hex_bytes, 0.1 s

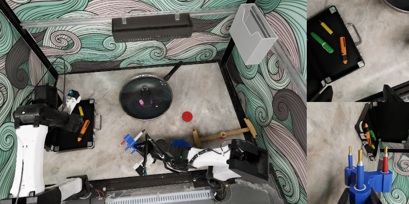R -96 841 257, -85 42 32, -33 -89 32, 24. L -350 688 329, 6 93 36, 95 6 -32, 65. Camera 968, -2 86 52, 100 3 0

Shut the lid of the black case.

7EC7EE7E181F7E27C3FFF81579B7FB8288257E04A0
